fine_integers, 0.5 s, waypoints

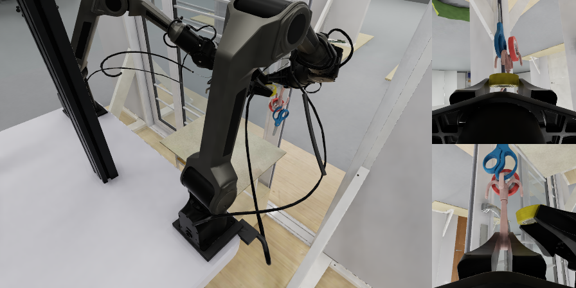R 434 -176 906, 52 64 -57, -78 63 0, 10. L 412 -129 872, 57 -69 -44, 79 61 6, 47. Camera -211 -528 1276, 53 53 -66, 71 -70 1
43378,-17587,90620,-9575,20055,4982,1041,41210,-12864,87236,9417,18386,-5136,4673

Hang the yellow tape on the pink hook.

43391,-17565,90629,-9549,20046,4990,0,41843,-13843,84506,9513,18510,-5110,3626
